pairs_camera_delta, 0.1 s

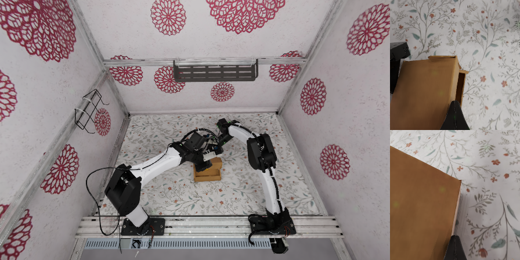R 73 133 975, -69 63 35, -23 -66 72, 0. L 75 176 816, 62 43 66, 19 73 -65, 0. Camera 891, -2 -63 -78

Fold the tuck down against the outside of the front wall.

R: position x=-4 y=+4 z=+0 rotation rx=-2.0 ry=-1.2 rz=+0.4 | L: position x=-4 y=+11 z=+4 rotation rx=-13.7 ry=+0.6 rz=-0.3
